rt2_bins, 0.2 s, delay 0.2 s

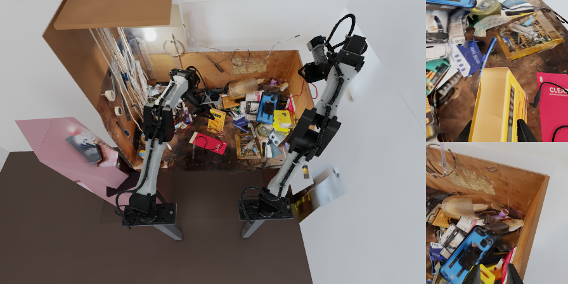R 454 -402 291, 72 31 -62, 35 -94 -6, 25. L 418 -46 88, -29 -71 -65, -93 36 2, 39. Camera -193 -33 889, 50 0 -87, -4 -100 -2

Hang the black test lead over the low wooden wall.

0 124 141 124 125 128 134 186 128 128 128 128 128 128 167
